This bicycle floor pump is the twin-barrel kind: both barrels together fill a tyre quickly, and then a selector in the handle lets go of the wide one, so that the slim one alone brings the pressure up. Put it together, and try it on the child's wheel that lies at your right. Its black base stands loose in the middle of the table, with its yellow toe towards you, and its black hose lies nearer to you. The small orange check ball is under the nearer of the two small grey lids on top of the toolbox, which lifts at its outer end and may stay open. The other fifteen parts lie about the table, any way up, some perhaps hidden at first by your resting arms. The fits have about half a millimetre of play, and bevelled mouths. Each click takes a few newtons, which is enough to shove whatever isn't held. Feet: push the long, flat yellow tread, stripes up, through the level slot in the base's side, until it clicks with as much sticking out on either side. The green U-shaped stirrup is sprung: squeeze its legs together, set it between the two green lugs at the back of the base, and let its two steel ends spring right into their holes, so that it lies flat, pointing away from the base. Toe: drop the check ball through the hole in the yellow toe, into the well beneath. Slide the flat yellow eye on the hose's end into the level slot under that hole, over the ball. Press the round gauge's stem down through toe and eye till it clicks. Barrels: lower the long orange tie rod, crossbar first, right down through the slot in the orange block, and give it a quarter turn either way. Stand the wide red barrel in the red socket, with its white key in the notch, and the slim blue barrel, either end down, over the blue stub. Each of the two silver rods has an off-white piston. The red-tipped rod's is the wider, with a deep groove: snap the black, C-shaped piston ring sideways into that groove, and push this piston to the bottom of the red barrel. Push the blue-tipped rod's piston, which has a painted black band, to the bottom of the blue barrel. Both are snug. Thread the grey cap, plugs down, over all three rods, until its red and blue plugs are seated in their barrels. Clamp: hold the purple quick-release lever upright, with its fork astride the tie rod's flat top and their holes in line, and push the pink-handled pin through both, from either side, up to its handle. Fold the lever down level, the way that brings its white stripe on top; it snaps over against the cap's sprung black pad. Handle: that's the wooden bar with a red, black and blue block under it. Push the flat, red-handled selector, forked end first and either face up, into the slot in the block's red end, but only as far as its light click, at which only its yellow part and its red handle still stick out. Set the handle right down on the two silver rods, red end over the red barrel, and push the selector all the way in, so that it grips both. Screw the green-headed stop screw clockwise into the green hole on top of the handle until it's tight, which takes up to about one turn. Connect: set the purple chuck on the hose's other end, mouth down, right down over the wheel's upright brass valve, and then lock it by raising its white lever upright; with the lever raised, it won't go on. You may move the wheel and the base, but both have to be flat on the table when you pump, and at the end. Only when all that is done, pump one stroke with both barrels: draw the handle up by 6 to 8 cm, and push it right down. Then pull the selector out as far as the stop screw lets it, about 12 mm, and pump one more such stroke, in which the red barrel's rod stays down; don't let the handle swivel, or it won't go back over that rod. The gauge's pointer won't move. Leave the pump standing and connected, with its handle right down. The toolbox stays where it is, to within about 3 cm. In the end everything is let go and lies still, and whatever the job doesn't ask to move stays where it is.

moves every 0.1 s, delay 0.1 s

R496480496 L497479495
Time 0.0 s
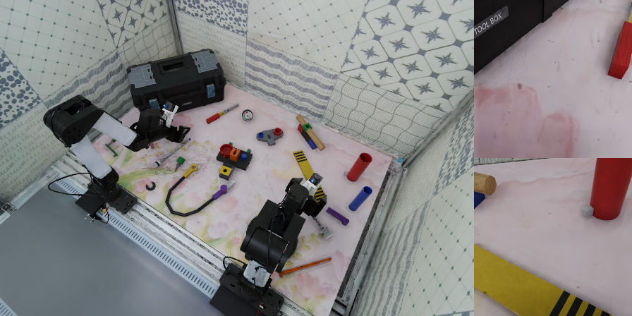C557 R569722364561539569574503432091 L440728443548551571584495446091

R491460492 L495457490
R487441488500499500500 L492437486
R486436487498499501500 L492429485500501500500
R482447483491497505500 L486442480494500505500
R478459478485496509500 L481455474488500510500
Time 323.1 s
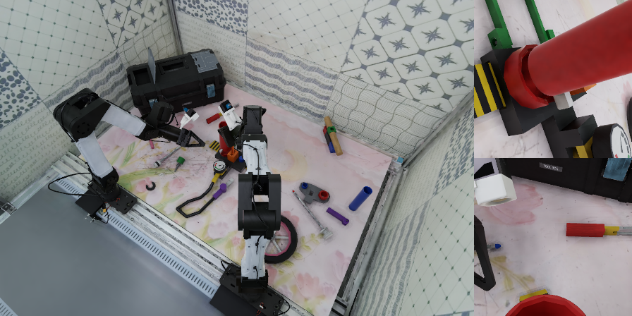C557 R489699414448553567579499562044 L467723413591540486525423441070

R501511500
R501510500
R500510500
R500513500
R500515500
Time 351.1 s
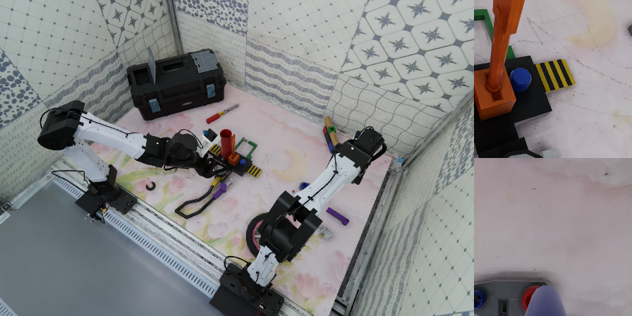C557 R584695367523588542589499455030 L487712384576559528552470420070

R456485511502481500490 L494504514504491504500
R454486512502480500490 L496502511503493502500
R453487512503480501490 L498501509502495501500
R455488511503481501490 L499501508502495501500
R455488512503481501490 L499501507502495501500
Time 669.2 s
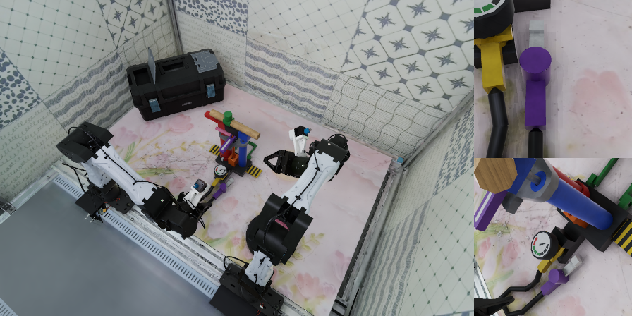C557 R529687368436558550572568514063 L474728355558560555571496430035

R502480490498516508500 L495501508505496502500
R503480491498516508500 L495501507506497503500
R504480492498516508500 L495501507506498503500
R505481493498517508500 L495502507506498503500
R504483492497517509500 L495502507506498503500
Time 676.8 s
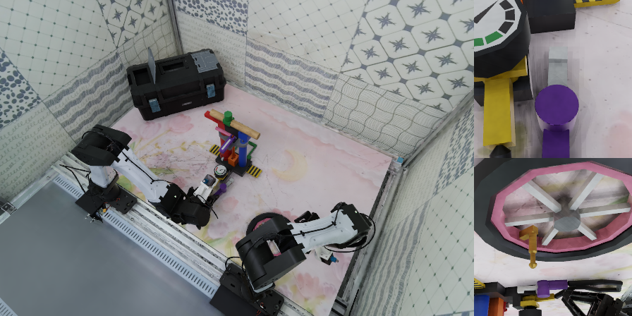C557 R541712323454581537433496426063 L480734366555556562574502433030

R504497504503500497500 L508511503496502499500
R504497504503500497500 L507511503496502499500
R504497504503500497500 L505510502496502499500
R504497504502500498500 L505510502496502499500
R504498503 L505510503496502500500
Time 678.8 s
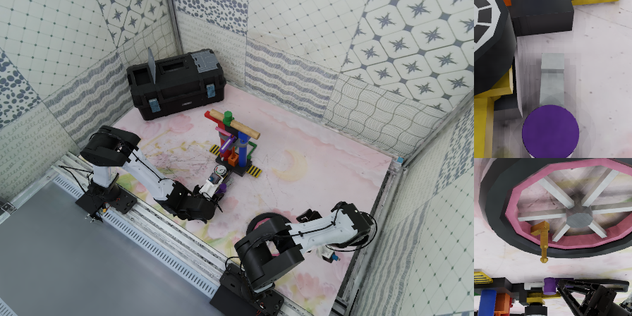C557 R542711324456581539433500426063 L484738369556557560574500432030

L500502499
L500502499
L500502499
L500502499
L500502499
hold
L499502500
L499501501
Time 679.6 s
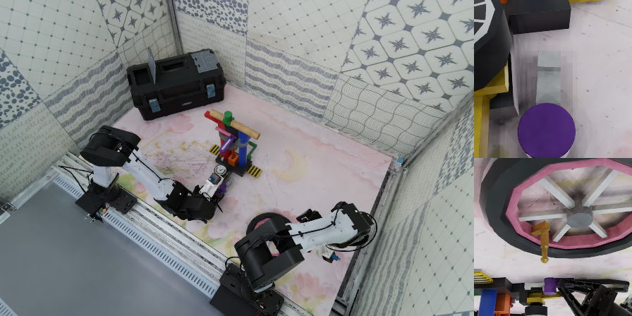C557 R542711324456581540433500426063 L484738368556558559573499432030

hold
hold
hold
L500500500500500500470
L499500500500500500470
L500500500500500500486
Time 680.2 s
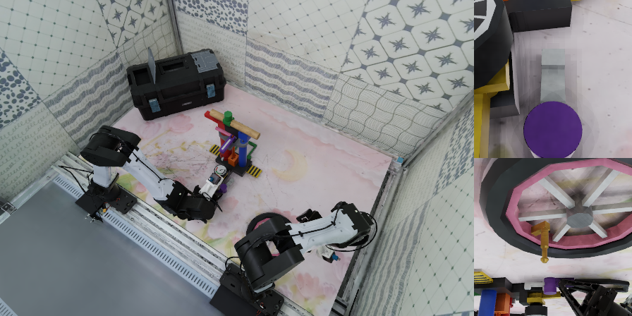C557 R542711324456581540433500426063 L484739368556558559573499432015

L500500500500500500485
L499500500500500500485
hold
L502485496
L505469491500501500490
L513460488500509500490
L521452485500515498490
L526454482500522497490
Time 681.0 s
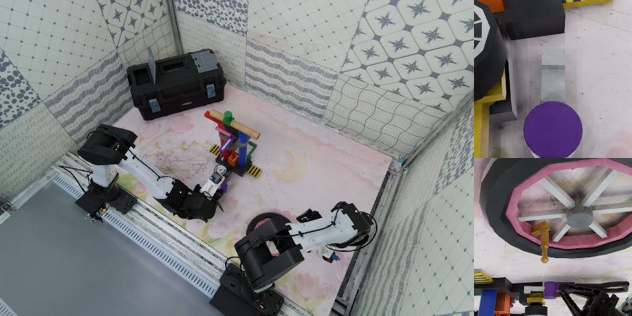C557 R542711324456581540433500426063 L485733367558559556569501428016

L529460481500526497490
L531463480500528497490
L532464481499528496490
L532464479499529495490
L533463477499530494490
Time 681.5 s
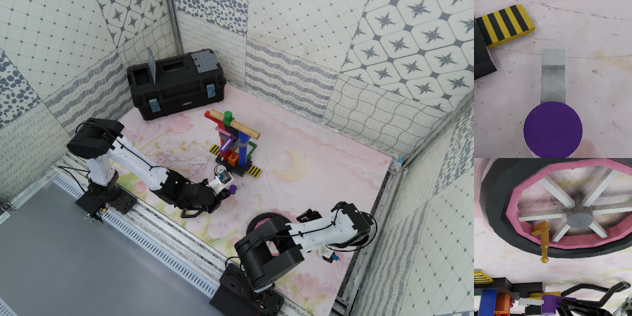C557 R542711324456581540433500426063 L493727362570562536544503410016

L534462476499531493490
L536459475498531492490
L538458474498531490490
L538459473497531490490
L536464473497532490490
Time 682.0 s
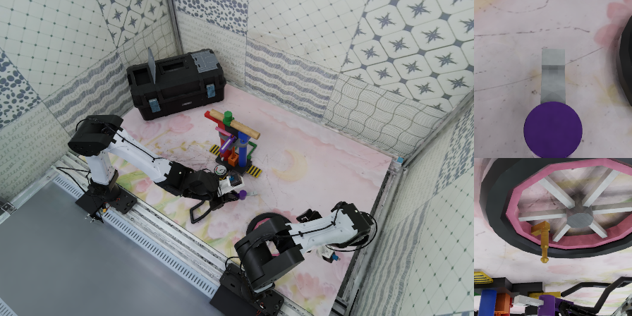C557 R542711324456581540433500426063 L502722357577564510512501401016

L535471473498532492490
L532480473499532493490
L530484472499532494490
L528486472499533495490
L527486473499533495490
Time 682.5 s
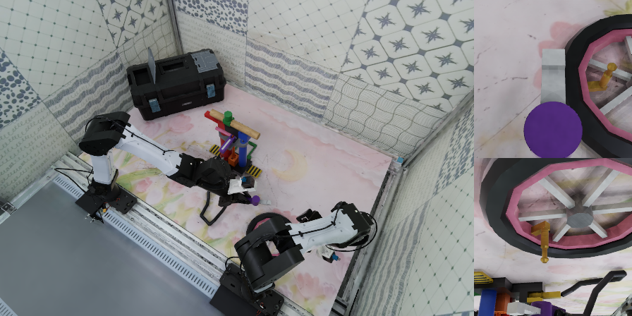C557 R542711324456581540433500426063 L514720351577561482478499403016

L526487473499530495490
L523489474499527496490
L519491475498523497490
L512490481498517497490
L509491485498511497490
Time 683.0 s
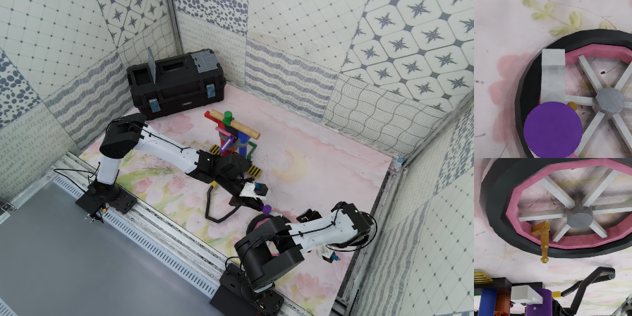C557 R542711324456581540433500426063 L522721344569561461452499412016

L508491487498507497490
L511490487498505496490
L512490487498504496490
L513489488498504496490
L514488486498504496490
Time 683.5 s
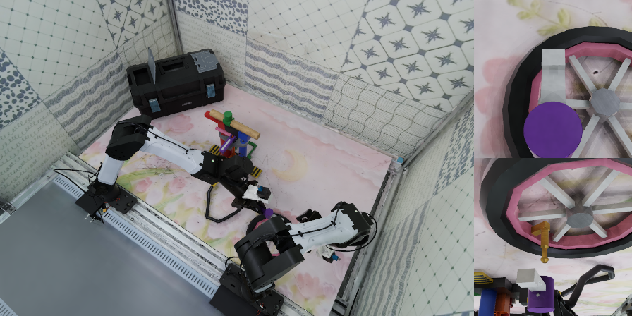C557 R542711324456581540433500426063 L524723343568561459449498414016

L513488485498504496490
L509487486498504496490
L507487487498504496490
L506486489498503496490
L506486489498503496490
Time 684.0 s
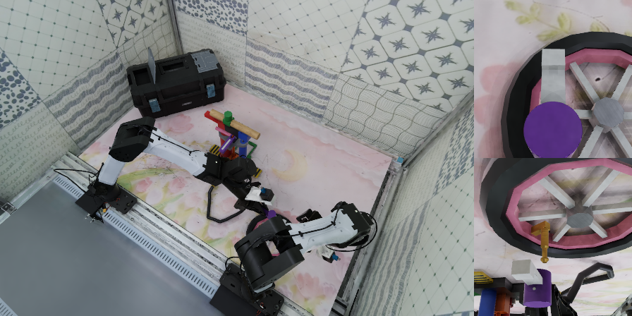C557 R542711324456581540433500426063 L526724342567561459449498414016

L506486489498503496490
L506486489498503496490
L506486490498503496490
L505487491498503496490
L504490494498502497490
L503493496499501498490
L503493497
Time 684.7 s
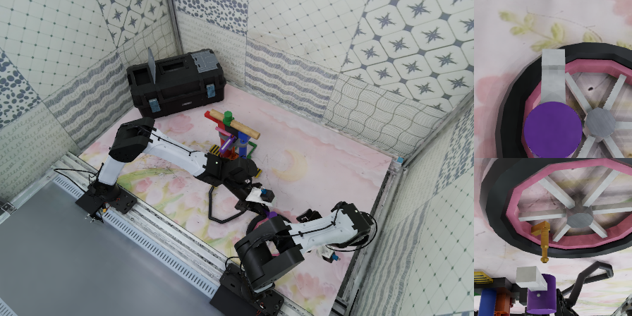C557 R542711324456581540433500426063 L526722340568560457447499415016

L503493497
L503493497
L503493497
L503494497
L502495498
L501497499
L501498500
L501498500
L501498500
L501498500
L501498500
L501498500
L501498500
L501498500
L501502501
L502506501499500498490
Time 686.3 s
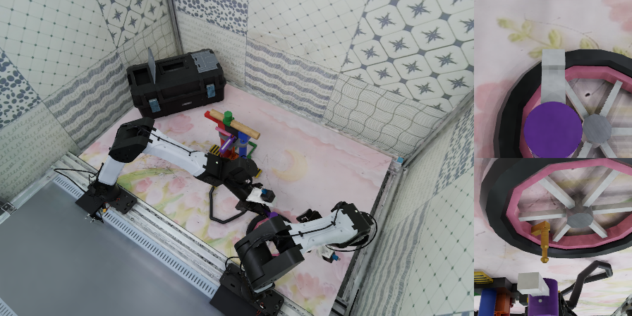C557 R542711324456581540433500426063 L527721340568559456446499416016

L502509502
L500513502
L498514503
L496516504
L495517504
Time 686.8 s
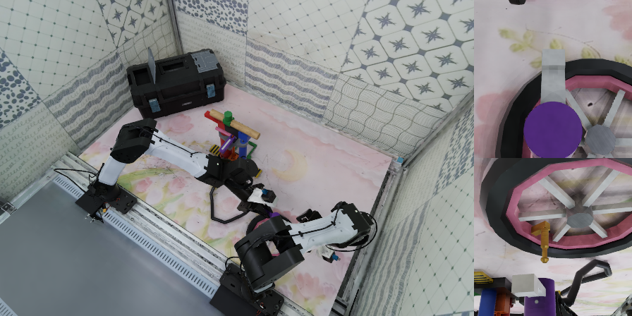C557 R542711324456581540433500426063 L529720339570555455446500416016

L495519504
L494521504
L494519504500500503490
L493517504500500503490
L494515504500500503490
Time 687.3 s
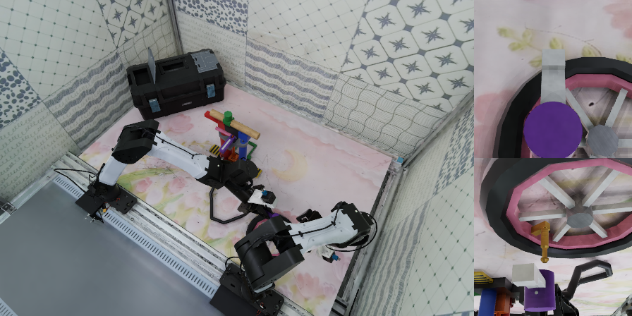C557 R542711324456581540433500426063 L529722339570555455445500416016

L494514503500499503490
L494514504500499503490
L494513504500499503490
L494513505501499503490
L494514504501499503490
L494514504501499503490
L494514505500499504490
L494514505500499504490
L494514505500499503490
L494514504501499503490
L494514504501499503490
L494514504501499504490
L494514505500499504490
L494514505500499504490
L494514505500499504490
L494514504501499503490
L494514504501499504490
L494513503501499503490
L495511504500499503490
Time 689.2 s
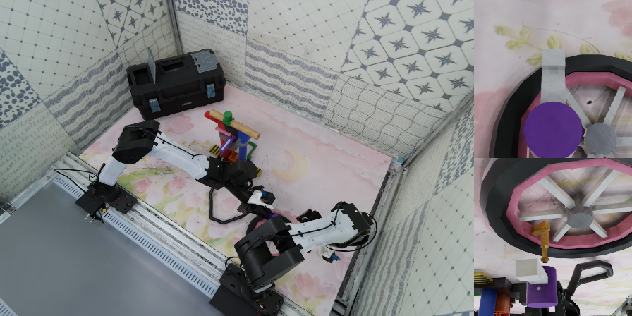C557 R542711324456581540433500426063 L529723339570555454445500416016

L495510504
L495510504
L495510503
L495508503
L495506503
L495506503
L495506503
L495507503
L495506503
L495506503
L496505503
L496505503
L496505503
L496505503
L496505503
L496505503
L497503503
L498501502
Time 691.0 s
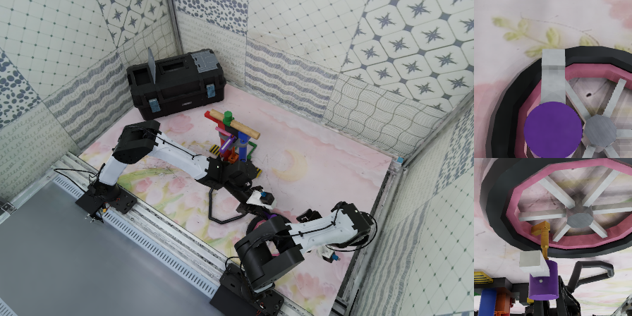C557 R542711324456581540433500426063 L527725339569556454445499416016

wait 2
L499500501
L499501501
L498501501501500501490
L498502501
L498504501501500501490
L499506501
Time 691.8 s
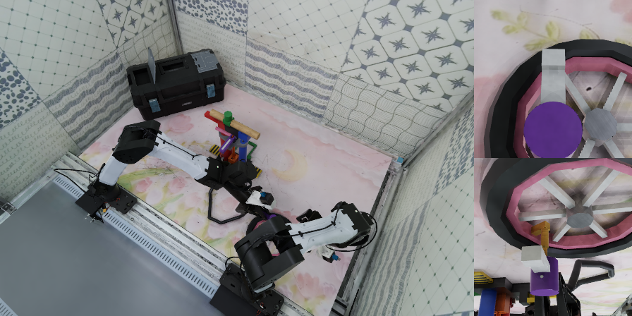C557 R542711324456581540433500426063 L527726339568557455446498416016

L499509501501499501490
L499511501
L499513502501499502490
L499515502
L498518502501499503490
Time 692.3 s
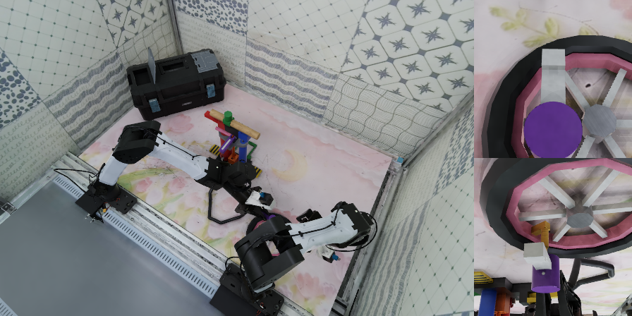C557 R542711324456581540433500426063 L526727339568557455446498416016

L498521502501499503490
L497521501501499503490
L496522501501499504490
L496521502501499504490
L497519502501499504490
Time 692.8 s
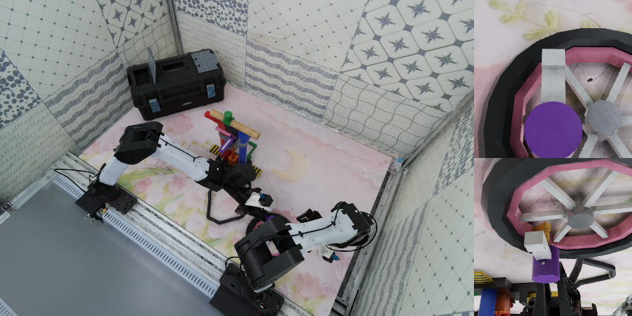C557 R542711324456581540433500426063 L526729339568558455446498416016

L497520502501499504490
L497521502501499504490
L497519502501499503490
L497516501501499503490
L497516502501499503490
